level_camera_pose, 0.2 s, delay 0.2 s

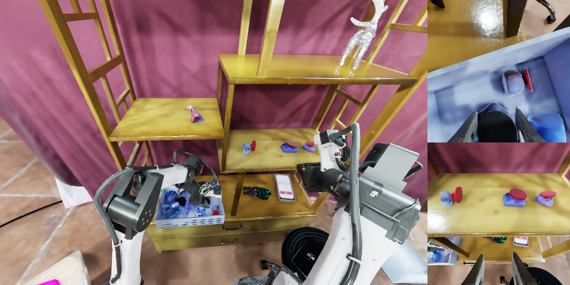R 273 344 326, -7 47 88, 100 -1 9, 29. L -5 686 421, 54 84 -2, -16 8 -98, 40. Camera 724, 2 63 78, 100 -3 0
R568586331493547588600499509029 L499672355554584498484508402040

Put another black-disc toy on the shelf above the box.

L501660356556583503485513402037
